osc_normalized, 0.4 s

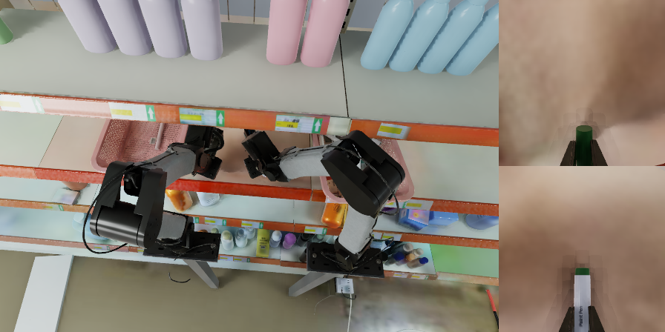R 294 41 24, 56 24 -80, 50 -86 9, 12. L 253 194 28, 40 -5 -92, -31 -95 -9, 13. Camera -180 34 844, 48 3 -88, 9 -100 1

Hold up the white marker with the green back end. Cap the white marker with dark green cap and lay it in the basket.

[0.037, -0.031, 0.161, 0.248, 0.006, -0.193, 1.00, -0.051, -0.130, 0.143, -0.302, 0.040, 0.037, 1.00]
